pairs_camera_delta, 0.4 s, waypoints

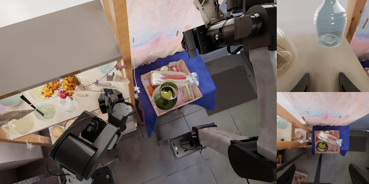R 174 -152 508, -18 -18 97, 93 -35 11, 92. L -129 -7 769, -30 -77 57, 95 -27 14, 52. Camera 751, 1 -28 -96

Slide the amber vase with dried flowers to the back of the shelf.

R: position x=+0 y=+0 z=+0 | L: position x=-60 y=+51 z=-26 rotation rx=+3.2 ry=-4.5 rz=-16.7 grip=+3
